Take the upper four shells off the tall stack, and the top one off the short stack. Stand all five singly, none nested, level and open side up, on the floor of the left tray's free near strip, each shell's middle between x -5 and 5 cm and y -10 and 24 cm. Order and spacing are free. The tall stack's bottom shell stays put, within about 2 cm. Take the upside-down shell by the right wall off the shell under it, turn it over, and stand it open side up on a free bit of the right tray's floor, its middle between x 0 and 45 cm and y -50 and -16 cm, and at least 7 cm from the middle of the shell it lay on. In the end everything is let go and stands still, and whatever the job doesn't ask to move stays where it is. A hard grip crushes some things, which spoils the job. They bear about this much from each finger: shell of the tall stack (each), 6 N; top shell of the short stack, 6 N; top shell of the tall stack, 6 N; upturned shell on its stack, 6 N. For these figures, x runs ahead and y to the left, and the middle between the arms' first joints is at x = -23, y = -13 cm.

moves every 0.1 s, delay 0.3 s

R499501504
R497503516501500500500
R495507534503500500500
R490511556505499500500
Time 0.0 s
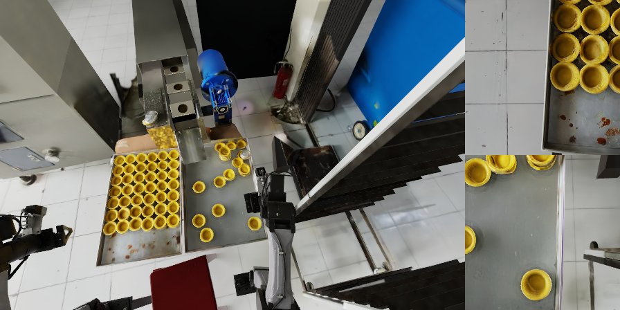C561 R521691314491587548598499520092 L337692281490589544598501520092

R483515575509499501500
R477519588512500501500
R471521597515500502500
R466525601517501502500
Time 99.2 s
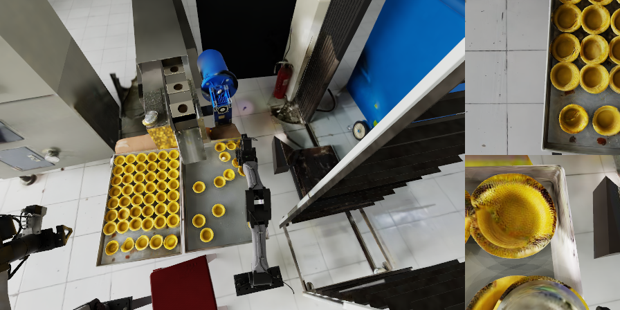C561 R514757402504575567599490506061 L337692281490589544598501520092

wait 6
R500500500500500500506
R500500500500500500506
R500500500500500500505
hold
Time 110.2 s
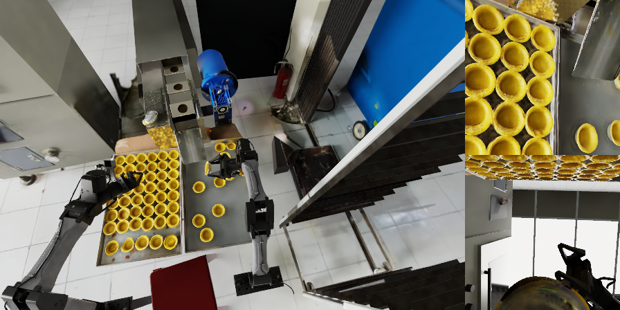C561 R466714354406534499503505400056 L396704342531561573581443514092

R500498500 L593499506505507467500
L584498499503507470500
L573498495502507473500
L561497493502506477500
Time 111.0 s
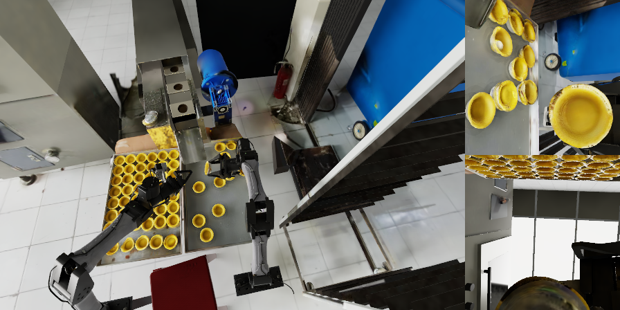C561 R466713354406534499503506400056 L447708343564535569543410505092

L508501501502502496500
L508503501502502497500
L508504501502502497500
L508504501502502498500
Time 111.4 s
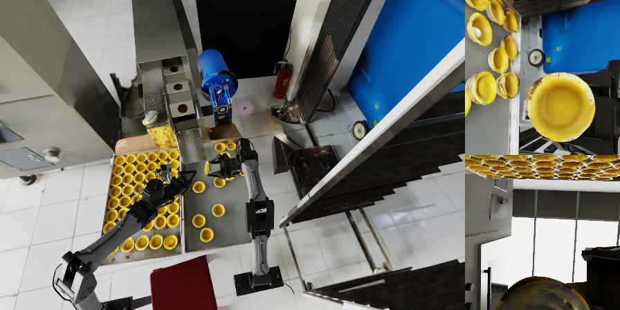C561 R466713354406534499503506400056 L450707343566531569538407505092

L507505500
L505504499
L504501498
L502498499
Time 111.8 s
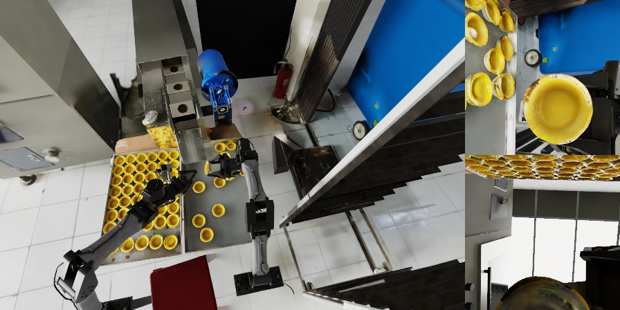C561 R466713354406534499503506400056 L451708343567529569536407504092

hold
hold
hold
hold
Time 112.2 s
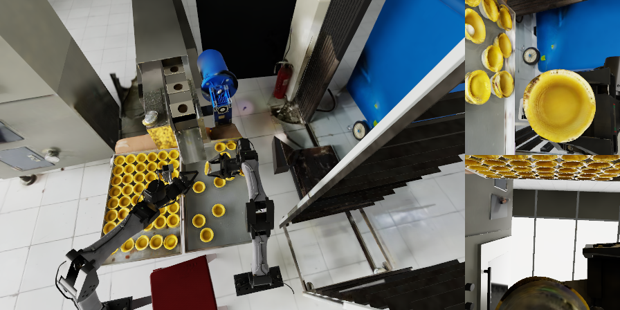C561 R466713354406534499503506400056 L452708343568528568535407503092

L509500509500500500484
L517501517500500500484
L518499517500500500491
L517497516
L513495514
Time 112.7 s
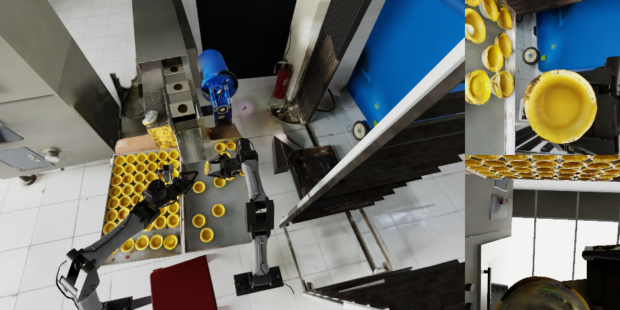C561 R466714354406534499503506400056 L454709345568528568535406502077

L512494515
L507498511
L505502509497498502500
L504503509497498502500
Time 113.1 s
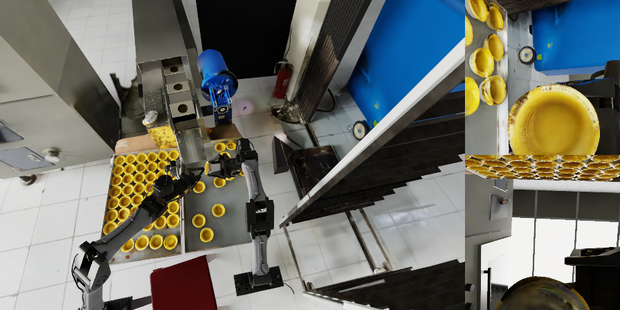C561 R466714354406535499503506400056 L460708350570525567534406500077

L504502509498498502500
L504502509498498502500
L503502507498498502500
L503501507498498501500
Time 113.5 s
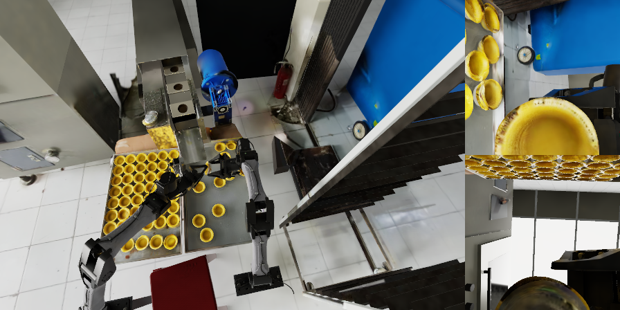C561 R466714354406535499503506400056 L463709352570526567534406500077

L502501508498498501500
L501500507498498501500
L500500505498498502500
L498499503498498502500
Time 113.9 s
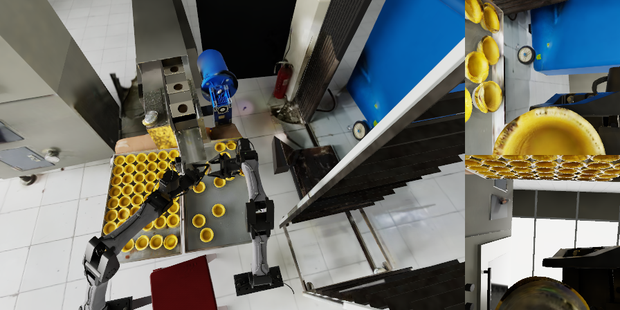C561 R466714354406535499503506400056 L464710354570526567534406501077

L498499502498498502500
L498499502
L498498502
L498498502
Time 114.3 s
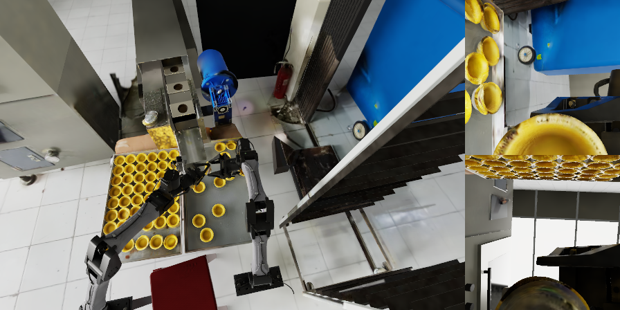C561 R466714354406535499503506400056 L465711354570526567535406501077

L498500502
L498503502
L498503502
hold
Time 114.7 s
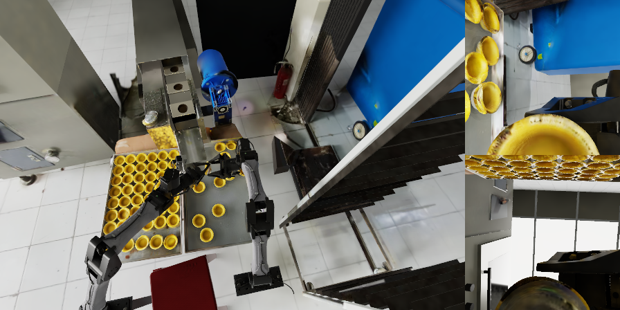C561 R466714354406535499503506400056 L465709354569528566535406502077

hold
L500498501
L501498500
hold
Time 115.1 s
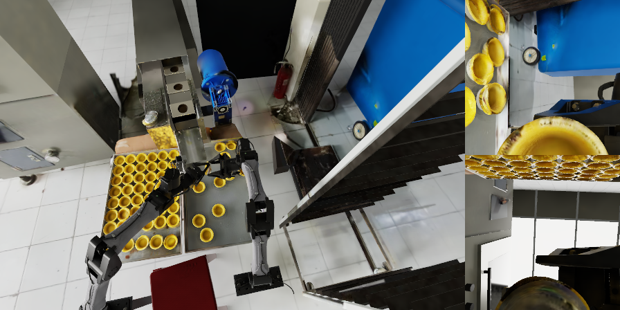C561 R466714354406535499503506400056 L464711355568529567536407504077

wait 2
L500498502
L500498503
L500498503501500499482
L500500501500500500482
L499501501500500500490
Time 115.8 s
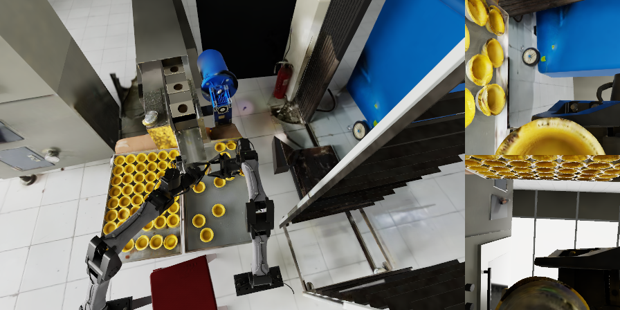C561 R466714354406535499503506400056 L465710355568528567536407503073

hold
hold
hold
hold
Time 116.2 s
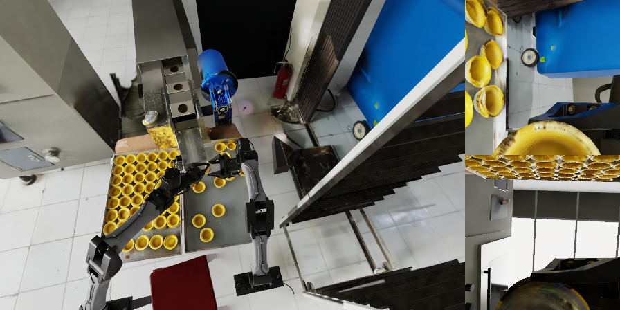C561 R466714354406535499503506400056 L465710355568528568536407503060

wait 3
R500500500500500500521
R500500500500500500521
R500500500500500500512
L499497500
L499496500
L500497500
